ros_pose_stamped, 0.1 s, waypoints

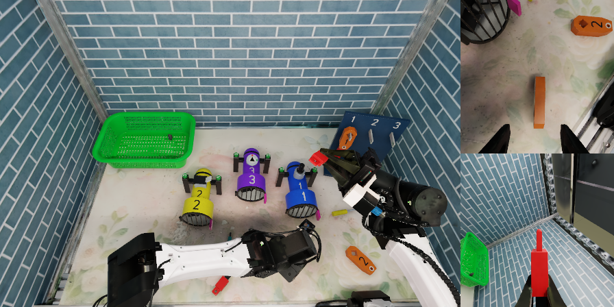R 232 -147 454, 31 89 32, 22 -40 89, 13. L 140 -125 118, 30 -46 -84, -76 -65 8, 50. Camera -106 45 886, 63 0 -78, -1 -100 0
right_pose: {position: {x: 0.2324, y: -0.1471, z: 0.4540}, orientation: {x: -0.192, y: -0.549, z: -0.813, w: 0.003}}
right_gripper: {position: 0.0133}
left_pose: {position: {x: 0.1401, y: -0.1250, z: 0.1177}, orientation: {x: 0.875, y: -0.389, z: 0.241, w: 0.154}}
left_gripper: {position: 0.0502}

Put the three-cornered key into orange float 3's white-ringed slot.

right_pose: {position: {x: 0.2263, y: -0.1550, z: 0.4340}, orientation: {x: -0.151, y: -0.555, z: -0.816, w: -0.057}}
right_gripper: {position: 0.0000}
left_pose: {position: {x: 0.1251, y: -0.1248, z: 0.0777}, orientation: {x: 0.877, y: -0.391, z: 0.244, w: 0.138}}
left_gripper: {position: 0.0501}
